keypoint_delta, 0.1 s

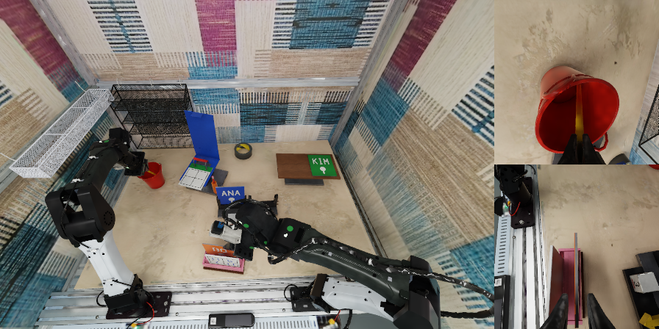R -67 621 200, -70 71 9, 12 0 99, 20. L -460 656 537, 1 92 40, 1 -40 92, 7. Camera 784, -1 76 65, 100 1 0

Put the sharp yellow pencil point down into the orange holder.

R500500500499500495501500504 L499511503502505488502499500
